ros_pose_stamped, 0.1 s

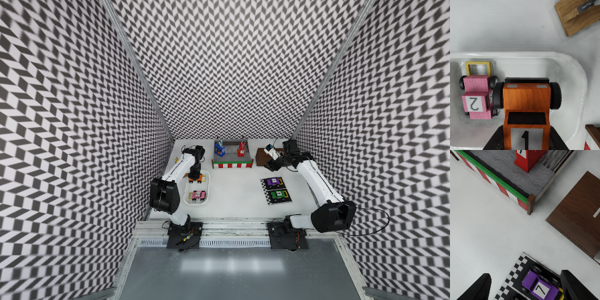R 333 -214 217, 43 37 -82, 65 -76 -1, 63. L 284 268 134, 1 17 -99, 100 -1 1, 38. Camera -112 59 896, 63 1 -77, 0 -100 -1
right_pose: {position: {x: 0.3328, y: -0.2141, z: 0.2173}, orientation: {x: -0.897, y: -0.328, z: -0.277, w: 0.107}}
right_gripper: {position: 0.0633}
left_pose: {position: {x: 0.2843, y: 0.2683, z: 0.1344}, orientation: {x: -0.708, y: -0.701, z: -0.064, w: 0.058}}
left_gripper: {position: 0.0378}

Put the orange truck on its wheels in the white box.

right_pose: {position: {x: 0.3329, y: -0.2141, z: 0.2174}, orientation: {x: -0.897, y: -0.328, z: -0.277, w: 0.107}}
right_gripper: {position: 0.0637}
left_pose: {position: {x: 0.2867, y: 0.2681, z: 0.1173}, orientation: {x: -0.708, y: -0.701, z: -0.064, w: 0.058}}
left_gripper: {position: 0.0000}
